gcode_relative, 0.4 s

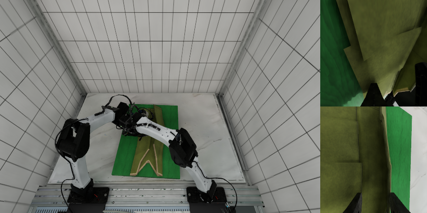R 326 -20 143, 50 -39 -77, 4 -88 48, 40. L 307 63 99, -20 -69 -70, -1 -71 70, 0. Camera -108 -66 886, 63 0 -78, 0 -100 0

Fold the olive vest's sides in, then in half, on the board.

T1 G91 G1 X-0.3 Y0.6 Z0.8 A0.1 B0.0 C0.2 S41.7
